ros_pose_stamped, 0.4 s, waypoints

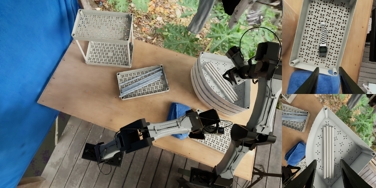R 467 -232 258, 33 28 -90, 68 -74 2, 58. L 212 -176 77, 1 -40 -92, -100 -3 1, 49. Camera 20 89 1021, 32 7 -94, 21 -98 1
right_pose: {position: {x: 0.4666, y: -0.2319, z: 0.2578}, orientation: {x: -0.908, y: -0.355, z: -0.209, w: 0.071}}
right_gripper: {position: 0.0580}
left_pose: {position: {x: 0.2120, y: -0.1756, z: 0.0772}, orientation: {x: 0.705, y: -0.679, z: 0.143, w: 0.145}}
left_gripper: {position: 0.0494}

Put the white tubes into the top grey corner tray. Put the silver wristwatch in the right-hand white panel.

right_pose: {position: {x: 0.4691, y: -0.2319, z: 0.2527}, orientation: {x: -0.909, y: -0.355, z: -0.205, w: 0.073}}
right_gripper: {position: 0.0584}
left_pose: {position: {x: 0.2129, y: -0.1774, z: 0.0921}, orientation: {x: 0.698, y: -0.682, z: 0.161, w: 0.151}}
left_gripper: {position: 0.0504}
